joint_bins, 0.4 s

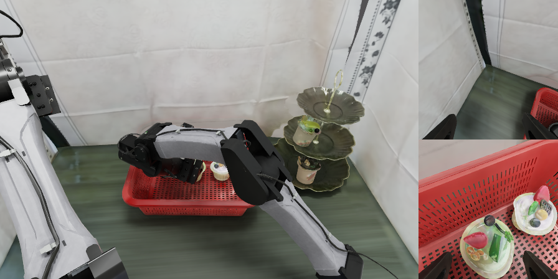R joints 59 138 119 -69 51 89, 350 91 83, 66 -38 -64, -50 -86 0, 84. L joints 36 54 88 -65 7 4, 209 381 387, 74 40 -54, 48 -88 0, 75. Camera -236 34 679, 76 -1 -65, -1 -100 0

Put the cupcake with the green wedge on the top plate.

125 131 121 139 128 125 230 128 128 128 128 128 128 210
